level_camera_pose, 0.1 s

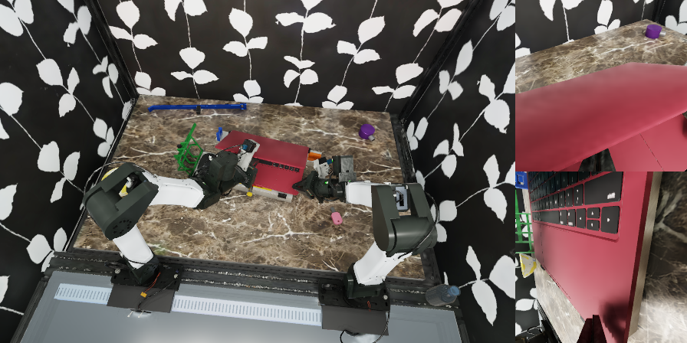R 143 847 483, -74 57 35, 56 82 -15, 0. L 6 777 535, 59 37 71, 77 -2 -63, 0. Camera 909, 1 84 54, 100 -2 0
R536712371426557535556582485000 L501694384559537571577498437000

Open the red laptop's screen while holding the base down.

R536714369426558534556581484000 L502688386560538570576500435000
